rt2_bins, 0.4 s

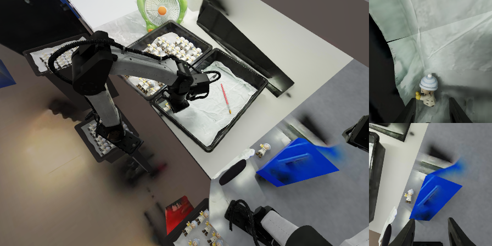R 272 -352 314, 46 1 -89, 0 -100 -1, 43. L 233 176 64, 12 28 -95, -43 -85 -30, 43. Camera -84 -76 715, 37 23 -90, 53 -85 0

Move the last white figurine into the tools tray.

0 128 128 128 128 128 128 141 128 128 128 128 128 128 136
